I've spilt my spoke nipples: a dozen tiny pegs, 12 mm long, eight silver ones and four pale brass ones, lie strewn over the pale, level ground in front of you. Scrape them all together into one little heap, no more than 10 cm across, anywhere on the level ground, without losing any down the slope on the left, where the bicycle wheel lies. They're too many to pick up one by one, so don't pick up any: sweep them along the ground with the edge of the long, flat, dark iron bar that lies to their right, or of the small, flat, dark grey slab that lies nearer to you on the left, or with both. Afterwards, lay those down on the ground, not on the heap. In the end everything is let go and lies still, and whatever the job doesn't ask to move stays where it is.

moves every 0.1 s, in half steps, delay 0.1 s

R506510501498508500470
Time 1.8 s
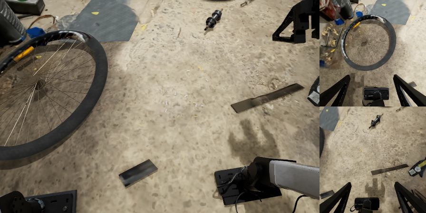C567 R578564322492588547599501515095 L402564296494589546599498516095

R513522504494514499470
R525542507490528499484
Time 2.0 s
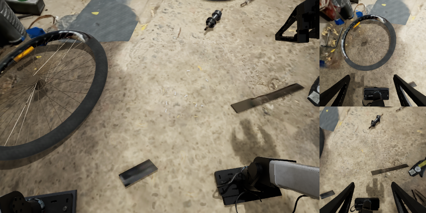C567 R578564322492588547599502514073 L402564296494589546599498516095

R536556509486540500500
R544566512482548501500
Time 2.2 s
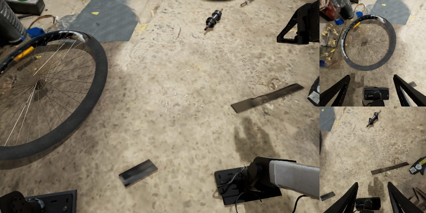C567 R580567322495589545600502508065 L402564296494589546599498516095

R548568513482552501500
R552568513482554501500
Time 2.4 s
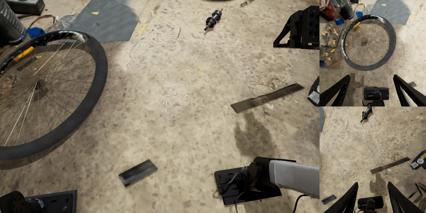C567 R582573323499592540600502498065 L402564296494589546599498516095

R554568509484556502500
R554566509484556502500
